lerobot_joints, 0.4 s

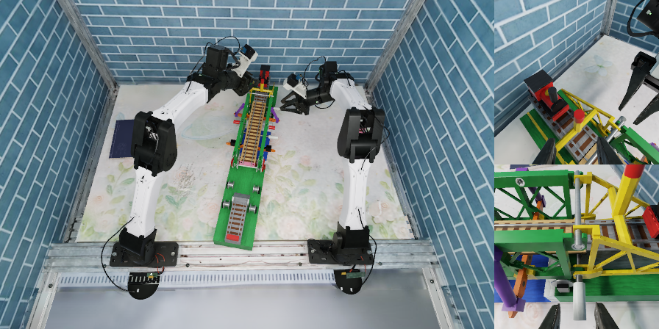R joints 1 139 122 -55 -57 -69, 521 -154 125, 15 84 -52, 98 -19 -2, 30. L joints -24 133 120 -16 27 12, 557 -33 216, 52 -73 -44, -80 -59 3, 36. Camera -171 13 890, 49 -3 -87, -1 -100 2
{"right_j1.pos": 0.8, "right_j2.pos": 139.2, "right_j3.pos": 121.9, "right_j4.pos": -55.4, "right_j5.pos": -56.6, "right_j6.pos": -69.0, "right_grip.pos": 33, "left_j1.pos": -24.3, "left_j2.pos": 133.3, "left_j3.pos": 119.8, "left_j4.pos": -16.1, "left_j5.pos": 26.6, "left_j6.pos": 12.1, "left_grip.pos": 39}

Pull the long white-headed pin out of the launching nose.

{"right_j1.pos": 0.8, "right_j2.pos": 139.2, "right_j3.pos": 121.9, "right_j4.pos": -55.4, "right_j5.pos": -56.6, "right_j6.pos": -69.0, "right_grip.pos": 33, "left_j1.pos": -25.1, "left_j2.pos": 137.8, "left_j3.pos": 125.0, "left_j4.pos": -14.0, "left_j5.pos": 27.5, "left_j6.pos": 13.1, "left_grip.pos": 39}
